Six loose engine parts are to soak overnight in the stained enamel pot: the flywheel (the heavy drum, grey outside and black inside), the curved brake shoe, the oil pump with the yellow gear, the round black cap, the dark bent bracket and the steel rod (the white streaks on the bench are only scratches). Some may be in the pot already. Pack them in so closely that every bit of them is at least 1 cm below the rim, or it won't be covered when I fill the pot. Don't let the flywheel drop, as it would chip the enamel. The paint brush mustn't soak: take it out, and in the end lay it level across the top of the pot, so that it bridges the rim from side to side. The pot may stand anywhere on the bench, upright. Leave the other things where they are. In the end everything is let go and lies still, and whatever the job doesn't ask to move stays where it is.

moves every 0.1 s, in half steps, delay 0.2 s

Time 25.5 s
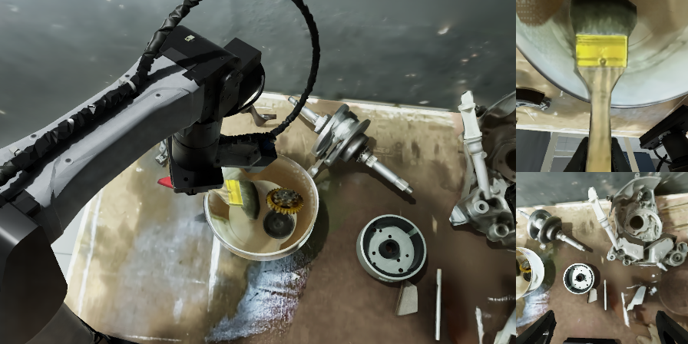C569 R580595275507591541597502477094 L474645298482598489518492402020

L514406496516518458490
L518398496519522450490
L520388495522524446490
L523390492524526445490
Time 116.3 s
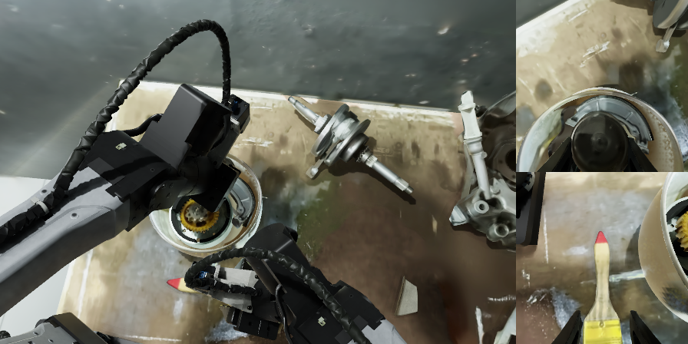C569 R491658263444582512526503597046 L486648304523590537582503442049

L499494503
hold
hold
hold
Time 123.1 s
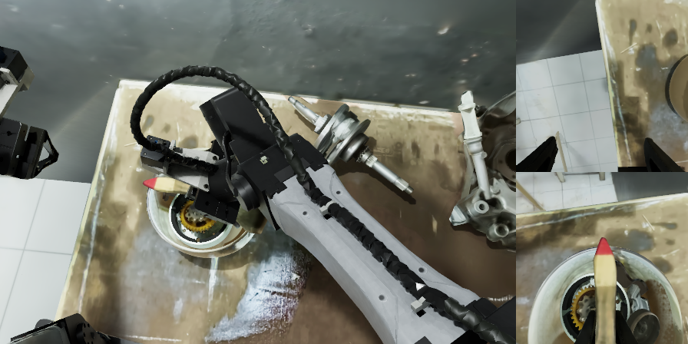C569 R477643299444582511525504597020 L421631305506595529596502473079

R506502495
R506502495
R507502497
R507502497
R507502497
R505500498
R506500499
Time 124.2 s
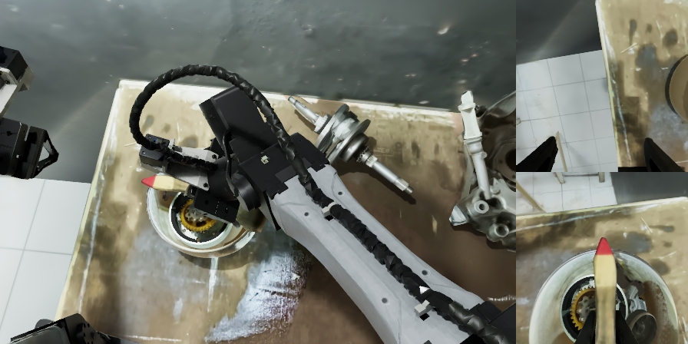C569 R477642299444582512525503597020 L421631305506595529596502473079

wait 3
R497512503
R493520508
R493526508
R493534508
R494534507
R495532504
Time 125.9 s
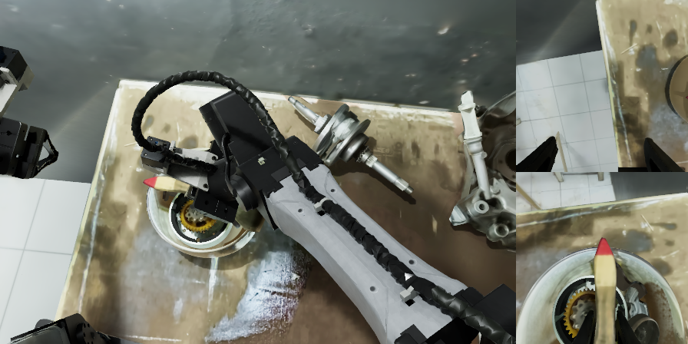C569 R477646300444582512525503597031 L421631305506595530596503473079

hold
hold
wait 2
R509472496498504496540
R519448494498508495540
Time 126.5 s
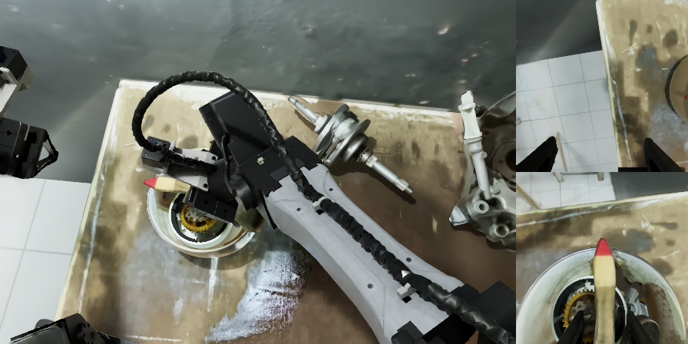C569 R477646300444582512525503597040 L421631305505595530596503473079

R553426485495512489520
R582406478498516486500
R600410473500518485500
R607426474499518483500
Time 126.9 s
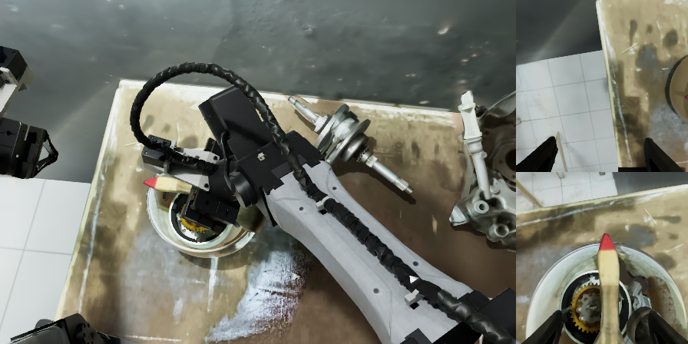C569 R479643298447584510528506596080 L421631305505595530596503473079

R601450472496516482500
R599468467494514481500
R602472463494512481500
R601474461496510482500
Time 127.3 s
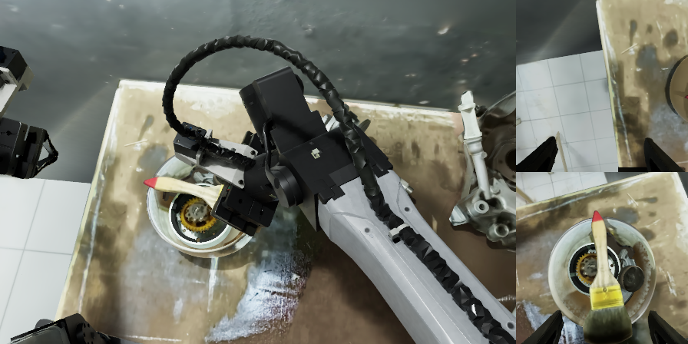C569 R493633295453587513537506593080 L421631305505595530596503473079

R604480458496510482500
R603486456495508480500
R601488457494508481500
R601490457494508481500
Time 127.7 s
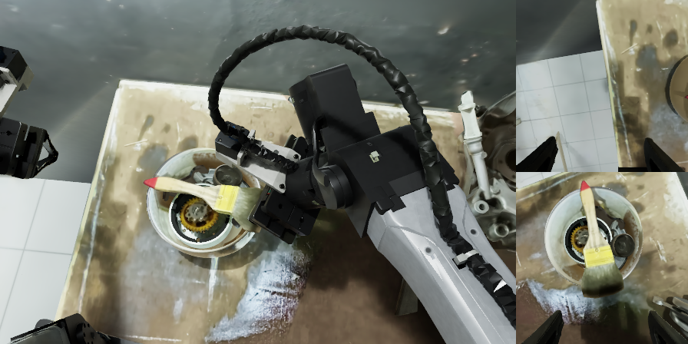C569 R507629292459590515545506589080 L421631305505595530596503473079

R600492455494508481500
R593492454494506483500
R568492461495502485500
R558494463496500486500
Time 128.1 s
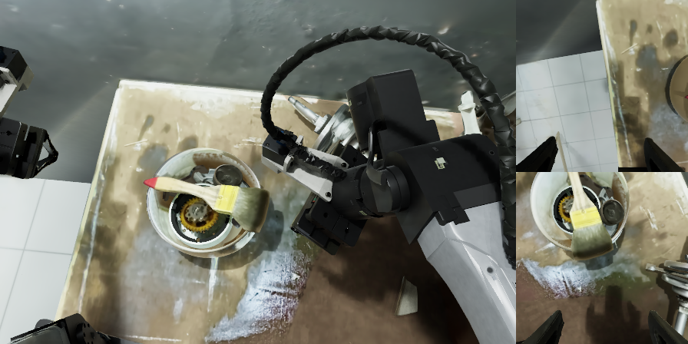C569 R522628288466593515552506585080 L421631305505595530596503473079

R551496466496500486500
R553496467497502488500
R548494470497502488500
R542496470498500490500
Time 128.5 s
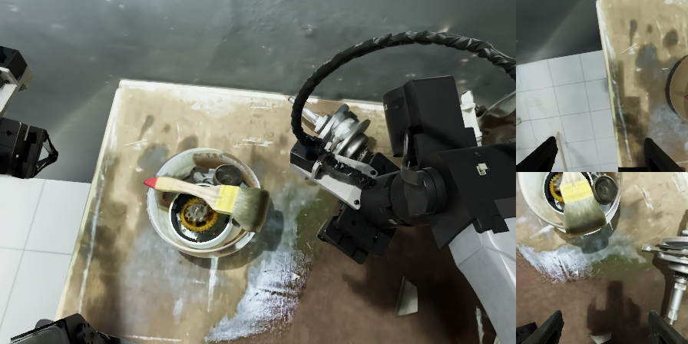C569 R530627285471595514555505583080 L421631305505595530596503473079

R534496474498498490500
R532496474499498492500
R531494475499498492500
R531494475499500492500
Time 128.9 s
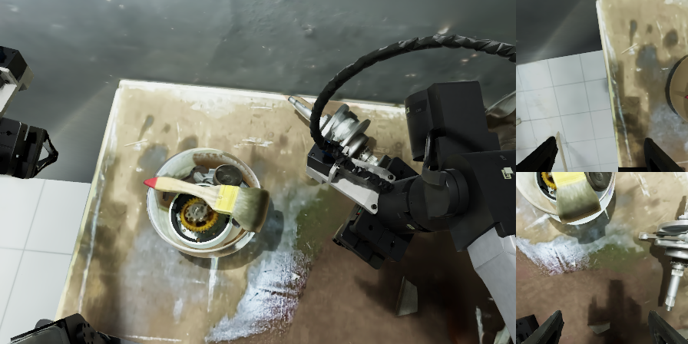C569 R534627284473595513557504582080 L421631305505595530596503473079

R528494474499500492500
R522496477499498492500
R516496477499498494500
R513496479499498494500
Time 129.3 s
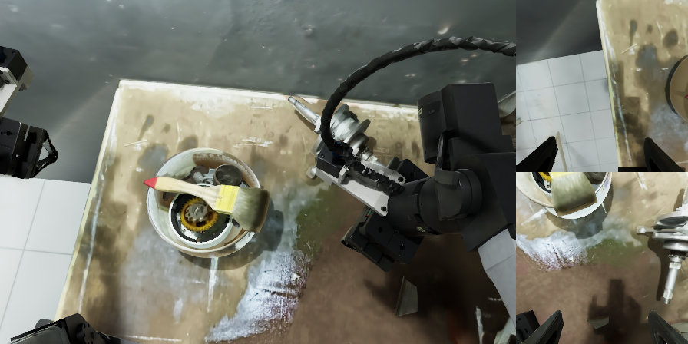C569 R537627283475596514558504582080 L421631305505595530596503473079

R513496481
R513494481
R512494482
R510494484
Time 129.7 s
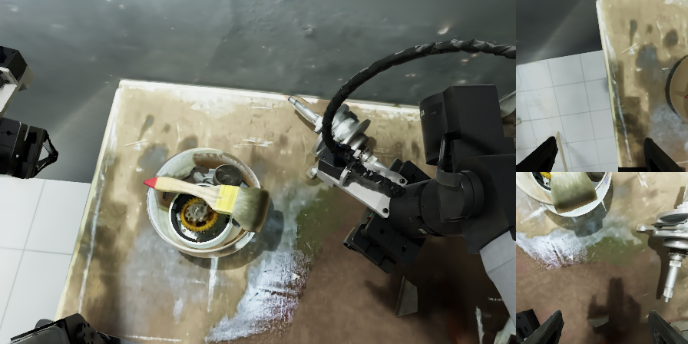C569 R538627283475596513558503582080 L421631305505595530596503473079

R507498490
R504502494
R501502497
hold
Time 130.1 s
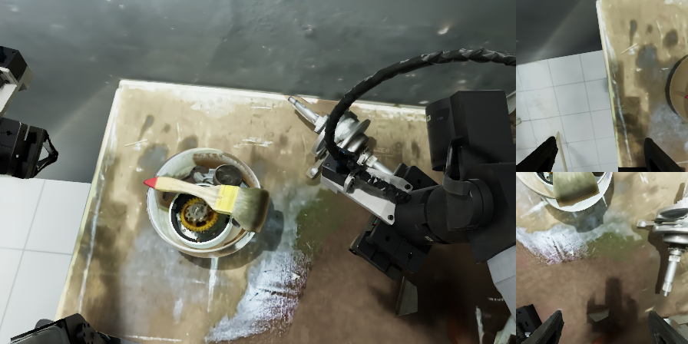C569 R539626281477596513557502582080 L421631305505595530596503473079

hold
hold
hold
hold
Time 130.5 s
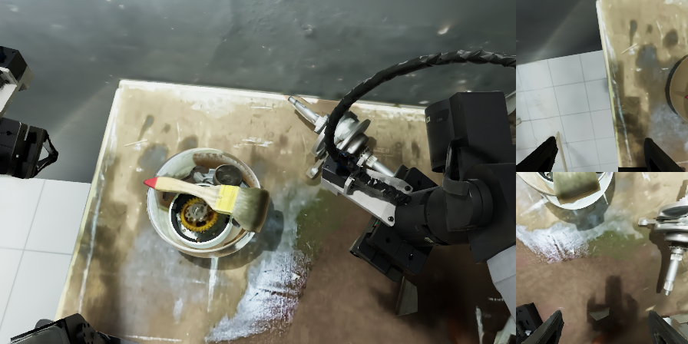C569 R539627280477597513557502582080 L421631305505595530596503473079

hold
hold
hold
hold
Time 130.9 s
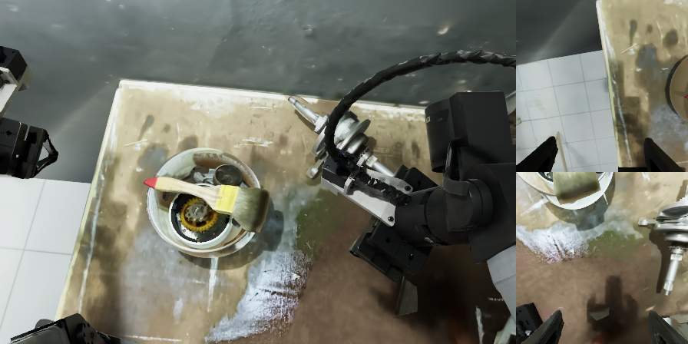C569 R539627280477597513557502582080 L421631305505595530596503473079

hold
hold
hold
hold
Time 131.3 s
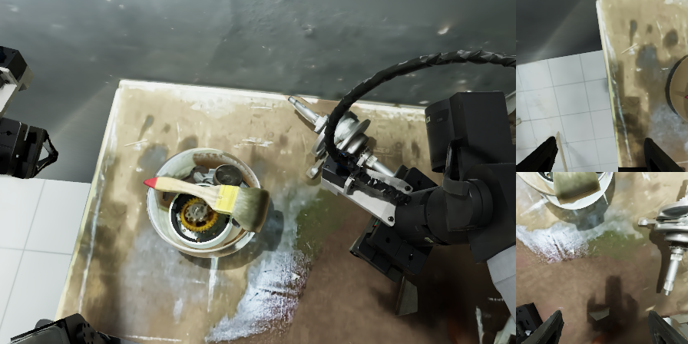C569 R539627280477597513557502582080 L421631305505595530596503473079

done
